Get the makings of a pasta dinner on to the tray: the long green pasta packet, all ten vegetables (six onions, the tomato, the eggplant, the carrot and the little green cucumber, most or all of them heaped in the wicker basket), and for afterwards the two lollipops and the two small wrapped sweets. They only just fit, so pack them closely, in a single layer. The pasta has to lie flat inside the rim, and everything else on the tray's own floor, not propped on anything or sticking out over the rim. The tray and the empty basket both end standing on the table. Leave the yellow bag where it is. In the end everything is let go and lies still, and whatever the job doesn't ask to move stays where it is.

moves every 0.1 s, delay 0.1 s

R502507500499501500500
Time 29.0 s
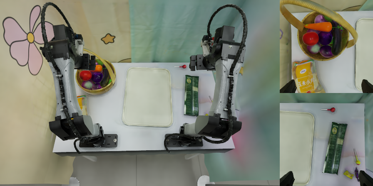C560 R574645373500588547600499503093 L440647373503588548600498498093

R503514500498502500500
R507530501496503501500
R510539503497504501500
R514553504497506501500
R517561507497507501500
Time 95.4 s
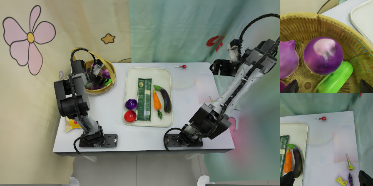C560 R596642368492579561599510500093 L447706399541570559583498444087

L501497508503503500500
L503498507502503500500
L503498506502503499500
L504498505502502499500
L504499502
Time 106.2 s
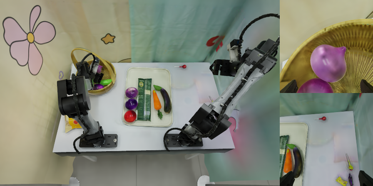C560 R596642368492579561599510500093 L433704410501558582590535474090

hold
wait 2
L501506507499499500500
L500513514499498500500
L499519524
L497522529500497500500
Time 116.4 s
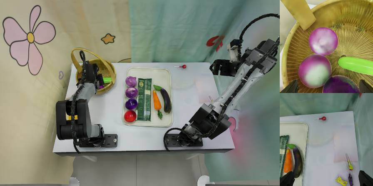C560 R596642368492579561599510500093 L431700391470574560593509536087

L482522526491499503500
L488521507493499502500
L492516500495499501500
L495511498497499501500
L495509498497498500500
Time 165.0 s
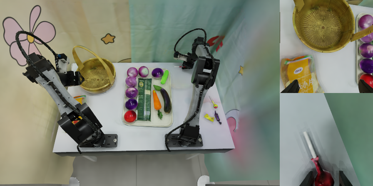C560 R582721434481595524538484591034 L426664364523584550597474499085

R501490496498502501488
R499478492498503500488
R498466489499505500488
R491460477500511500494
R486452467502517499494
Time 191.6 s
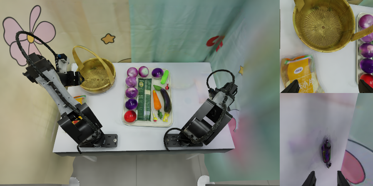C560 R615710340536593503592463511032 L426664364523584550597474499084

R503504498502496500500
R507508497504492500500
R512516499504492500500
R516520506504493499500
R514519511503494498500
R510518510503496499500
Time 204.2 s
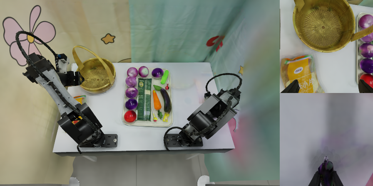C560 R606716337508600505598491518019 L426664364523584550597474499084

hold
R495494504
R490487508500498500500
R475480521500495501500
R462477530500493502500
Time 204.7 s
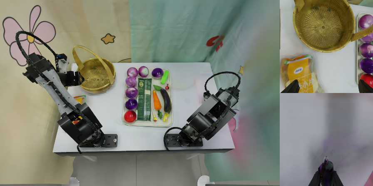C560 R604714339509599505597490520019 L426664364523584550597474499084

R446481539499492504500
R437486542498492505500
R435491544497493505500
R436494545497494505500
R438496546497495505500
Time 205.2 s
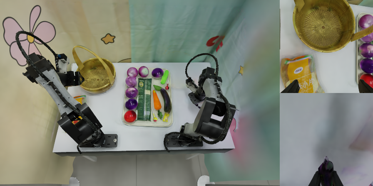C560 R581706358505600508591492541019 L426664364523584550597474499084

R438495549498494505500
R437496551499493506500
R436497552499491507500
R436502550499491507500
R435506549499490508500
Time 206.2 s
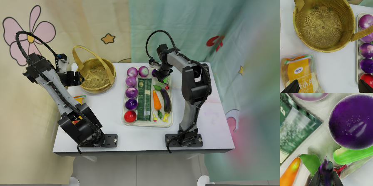C560 R536707395492599507576501565019 L426664364523584550597474499084

R492510507
R495508505
R495508503
R496508502
R496508502
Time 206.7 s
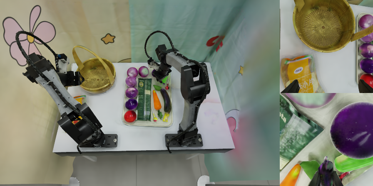C560 R534709397490599508576502566019 L426664364523584550597474499084

R497507502
R498505501
R499502500
hold
hold
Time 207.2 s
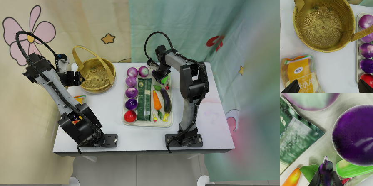C560 R533711397489599507575504566019 L426664364523584550597474499084

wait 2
R499506500501503501500
R497511502502506503500
R497521501502506503500
R497527501502505502500
R498526502502503502500
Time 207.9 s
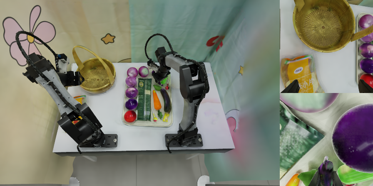C560 R533714397487599509578504563019 L426664364523584550597474499084

R498524503
R498515503
R499508502
R499504501
R500504499
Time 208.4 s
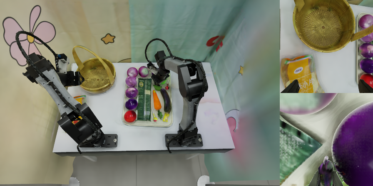C560 R532720398486598511578504562019 L426664364523584550597474499084

R501504497
R501504497
R501503497
R501503497
R501503497
R501503497
R501503497
R501503497
R501503497
R501503497498500499514
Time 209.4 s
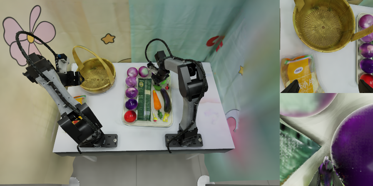C560 R532720399486598512579504562019 L426664364523584550597474499084

R501502497498500499509
R501490497499500499505
R500477499
R498471500
R494465503502501501500
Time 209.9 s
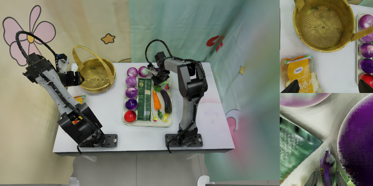C560 R533721396487599508579505561029 L426664364523584550597474499084

R494467506504501501500
R495471506504500501500
R497476506505500501500
R497478507505500501500
R497478508505500501500
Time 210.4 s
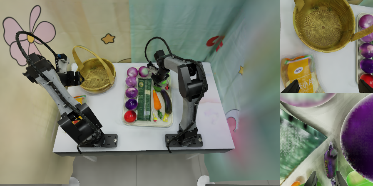C560 R532718395487599506580506560029 L426664364523584550597474499084

R497479508505499501500
R494471507505500502500
R491468504504501501500
R472467499501506503494
R454468494498511504494
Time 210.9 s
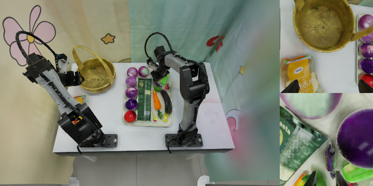C560 R530709398486598512580505560027 L426664364523584550597474499084

R435472494495517505488
R425476495493521506488
R421488497490525505490
R422502495486528504492
R431519493484528502494
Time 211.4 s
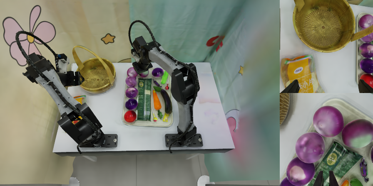C560 R499692399477596517587512547008 L426664364523584550597474499084

R440529494484527500495
R458545495486524498500
R469558497488521497500
R486562497490516497500
R492558503494511498504
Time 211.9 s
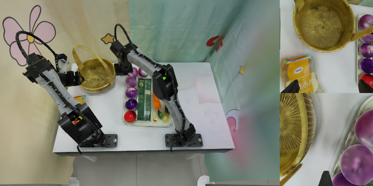C560 R476701396478597509596519522000 L426664364523584550597474499084

R496549506498507499500
R497544507499504499500
R499536506
R501529506
R507525504
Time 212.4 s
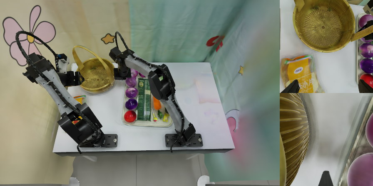C560 R474711396479597508597520514000 L426664364523584550597474499084

R512523503
R517523501
R519515504
R518507507
R515498508504500502500
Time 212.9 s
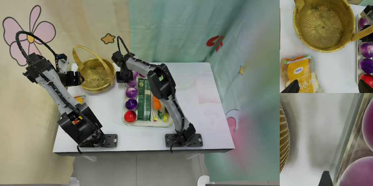C560 R479718395482598504598517512000 L426664364523584550597474499084

R510495508504499502500
R506497507504499502500
R500496507503499501500
R497495506
R498482505
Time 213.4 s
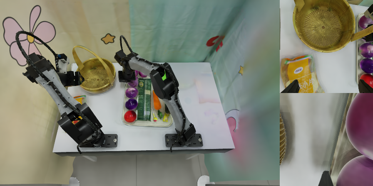C560 R481716395480598506597519512000 L426664364523584550597474499084

R498471505
R502471503
R505473501
R506484499
R506492499
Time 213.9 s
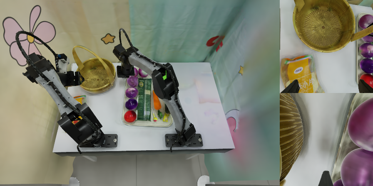C560 R479706397479597508597520513000 L426664364523584550597474499084

R505498499
R504499501
R503499502
R502499503
R501499503
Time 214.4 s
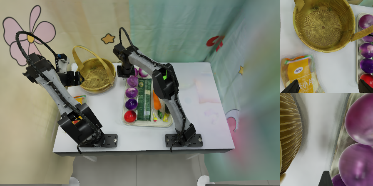C560 R480705396480598506597519513000 L426664364523584550597474499084

R500498502
R500499502
R499499502
R499499501
R499499501
R500499501
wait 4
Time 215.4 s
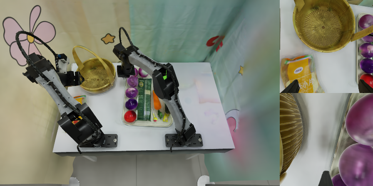C560 R480705396480598506597519513000 L426664364523584550597474499084

hold
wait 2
R503491500
R505481500
R514467498
R523457496501501499500
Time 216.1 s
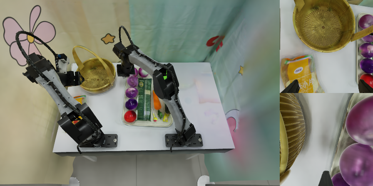C560 R480702397479597508597520514000 L426664364523584550597474499084

R545458487502502499500
R560461482504503499500
R575470477505504499500
R577476481508505500500
R575484483509504500500
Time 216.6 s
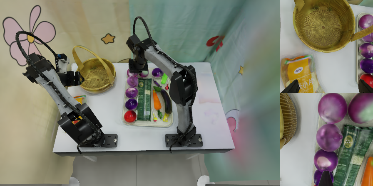C560 R501684390478597514597520510000 L426664364523584550597474499084

R574487484509504500500
R573488484510503500500
R574489484510502500500
R574489482509501500500
R572489481508501501500
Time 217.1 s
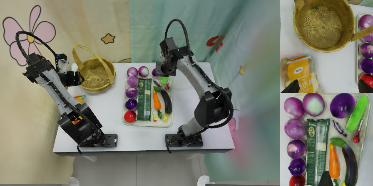C560 R535675381480593530598520503000 L426664364523584550597474499084

R570490480507499501500
R569492476505498502500
R568494474504496502500
R565495473503495503500
R555499475503493504500
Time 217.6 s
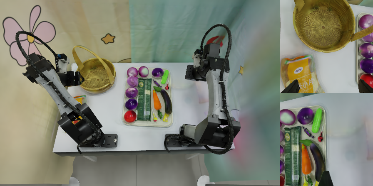C560 R570666373485588546598520493000 L426664364523584550597474499084

R546500479503491505500
R529498487504490505500
R518497494504490506500
R503500500502491506500
R495501503501492506500
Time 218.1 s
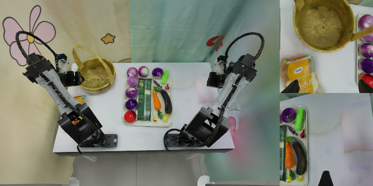C560 R590664364485585550598520494000 L426664364523584550597474499084

R493502504500494506500
R494502504500496506500
R496502504499497506500
R496503504499498506500
R497503503499499505500
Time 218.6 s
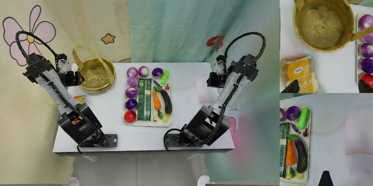C560 R589664365481585550598522500000 L426664364523584550597474499084

R498502501499500503500
hold
hold
hold
hold
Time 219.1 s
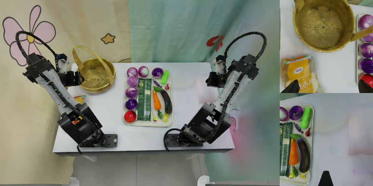C560 R588665365478584549597525501000 L426664364523584550597474499084

hold
R494503497497501498514
R487507494494502497508
R473516487487505493518
R460525480482508490512
R455536473478512487526
R459542471476516484518
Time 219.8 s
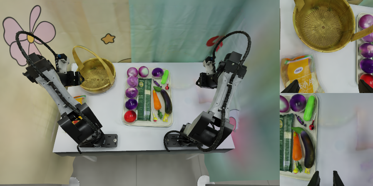C560 R576669362480590538598521501025 L426664364523584550597474499084

R463547471477520482514
R466548472478522481506
R466549469482524481500
R465549467486525481500
R472548463496524488500
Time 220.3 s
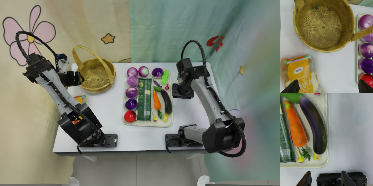C560 R552686350498600508600503491044 L426664364523584550597474499084

R479544463506523495500
R491538469515520503500
R496533476520517509500
R499530490518513508500
R500528500513510505500
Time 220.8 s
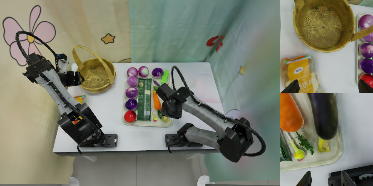C560 R544703333500599512597503477044 L426664364523584550597474499084

R501518509509508501500
R502511510507505499500
R503504510506503498500
R505504507505502497500
R506504505504502496500
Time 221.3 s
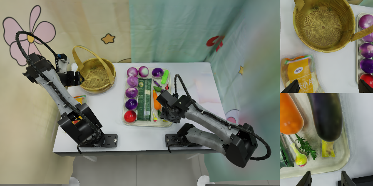C560 R542708333495598518595510471044 L426664364523584550597474499084

R506504505504501496500
R506504504503501497500
R504503502502501498500
R503501501
hold
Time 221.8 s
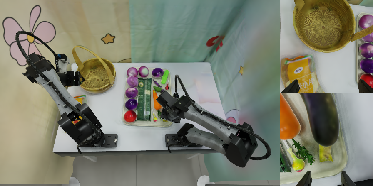C560 R544709334498598521595508470044 L426664364523584550597474499084

hold
hold
hold
R499511500
R498521501
R497528502
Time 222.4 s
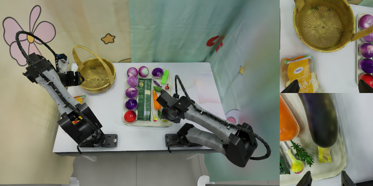C560 R544711334499598521595508470044 L426664364523584550597474499084

R495528505
R493521507502499502500
R492516508503499503500
R500500500500500500500
R500500500
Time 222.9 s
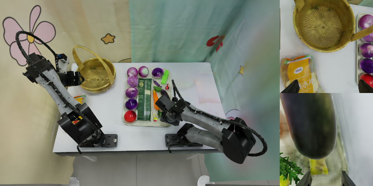C560 R545719333501598519595504469044 L426664364523584550597474499084

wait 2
R498497502502500502500
R498494503504499504500
R496494504503499503500
R495496505502499502500
R494500505
R494501506
R494499506
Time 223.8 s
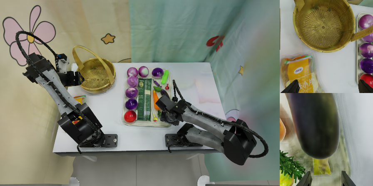C560 R544718334499598521595507470044 L426664364523584550597474499084

R495498506
R494498505
R494498505502499502500
R494498505502499502500
R495498506
R495498506
R494498505502499502500
R494498505502499502500
R494498505502499502500
R495498505502500502500
R494498505502500502500
R494497505502500502500
R493496507503499504500
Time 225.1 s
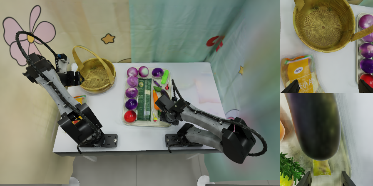C560 R544718334500598520595506470044 L426664364523584550597474499084

R491495509504499505500
R492497507503499504500
R496501503
R499504500
R500506498
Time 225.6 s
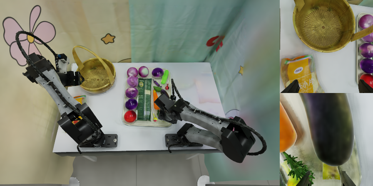C560 R541718337496597524595511471044 L426664364523584550597474499084

R502508497
R503509495
R504507495
R504505495
R504504495498500499494
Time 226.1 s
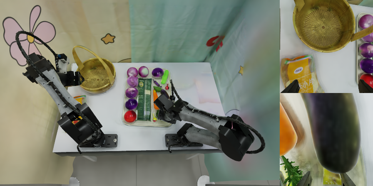C560 R541720337496597525595512471044 L426664364523584550597474499084

R504504494498500498494
R504504494497500498488
R505504494497500498488
R505503495498500498488
R503502495498500499488
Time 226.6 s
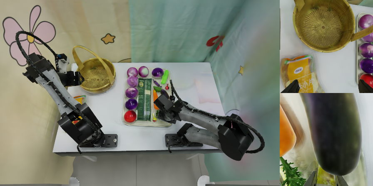C560 R541720337496597524595511471027 L426664364523584550597474499084

R502501494498500499488
R501501492498500499488
R500502490498500499489
R500502488498500499491
R499503487497500500491
